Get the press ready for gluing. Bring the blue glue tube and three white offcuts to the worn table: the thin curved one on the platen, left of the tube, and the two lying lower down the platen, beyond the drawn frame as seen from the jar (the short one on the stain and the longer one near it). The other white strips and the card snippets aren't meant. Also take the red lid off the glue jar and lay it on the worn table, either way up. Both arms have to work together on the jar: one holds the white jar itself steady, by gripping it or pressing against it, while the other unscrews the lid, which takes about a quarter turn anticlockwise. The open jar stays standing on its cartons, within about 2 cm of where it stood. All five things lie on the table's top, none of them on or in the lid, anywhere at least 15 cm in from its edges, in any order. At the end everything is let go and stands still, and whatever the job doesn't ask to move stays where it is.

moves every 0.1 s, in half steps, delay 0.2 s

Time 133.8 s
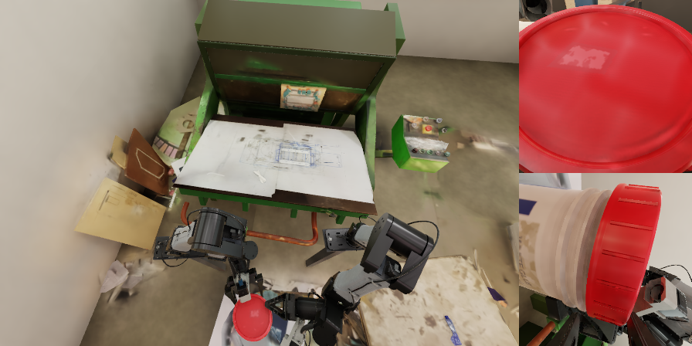C562 R505703242408538508463407504041 L491717240531532411405502468084

R528460391454538506500 L494498497
R511460380445552513500 L496498496
R493474380437560518500 L496498498
R487486383432564523500 L496498498
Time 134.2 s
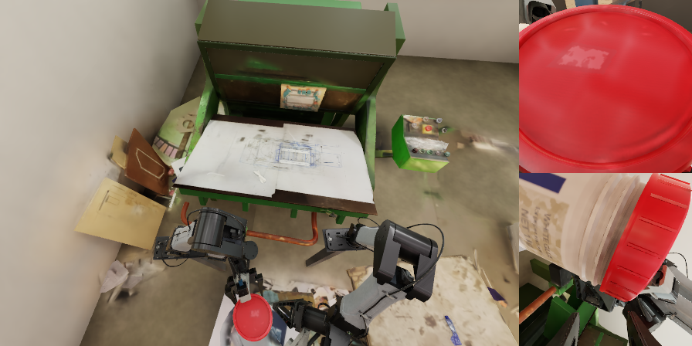C562 R511701240414539531457410494041 L491717240531532411405502467084

R480502399432562523500 L496498498
R476516416430560523500 L496498498
R484526441435546518500 L496498498
R492532461443536511500 L496498498
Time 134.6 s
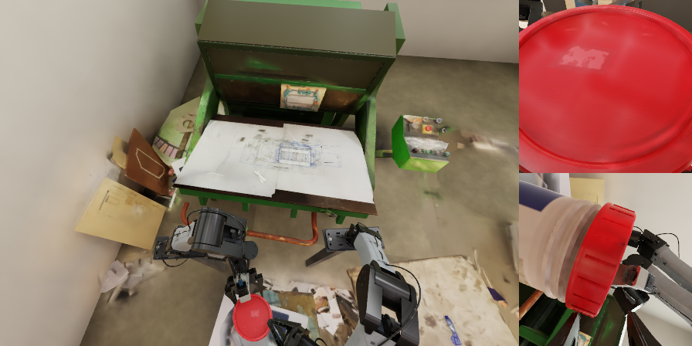C562 R506695230423534554462408505041 L491717240531532411405502468084

R499536472454526506500
R500538478466520501500
R502538480470516501500
R504538480474514498500
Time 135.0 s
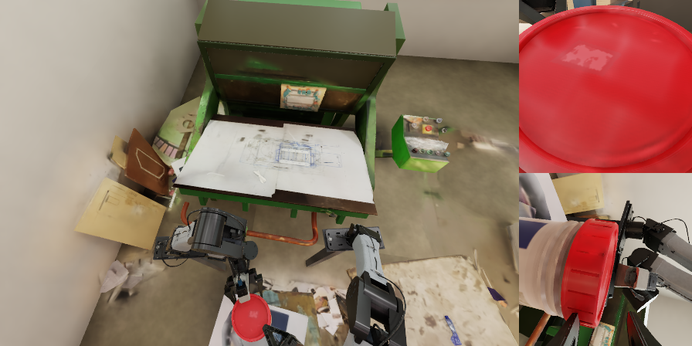C562 R503694228428537559470407522041 L491716239530532410405503469084

R504540480474512498500
R504538480474512498500
R504538482476512498500
R504538482476512498500
R506536483478512498500
